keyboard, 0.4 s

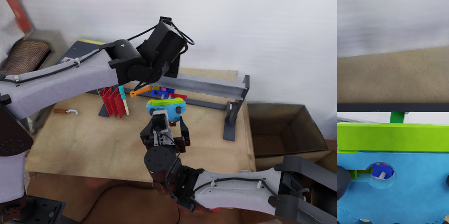R -5 509 329, 2 8 100, 99 -16 0, 81. L -6 421 500, 19 53 83, 98 0 -22, 24. Camera 673, 0 81 58, 100 0 0

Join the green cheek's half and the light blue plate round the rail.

R> a31 f19 w40 i1 e2 j3 x14 L> x14
